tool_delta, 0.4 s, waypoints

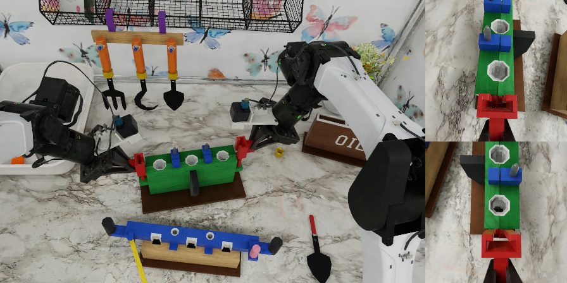R 127 561 416, -47 87 -11, -21 1 98, 11. L -145 580 360, 69 71 14, 23 -3 -97, 12. Camera 698, 5 80 60, 100 -6 0

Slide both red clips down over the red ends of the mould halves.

R497500506501500501489 L500500500500500500488
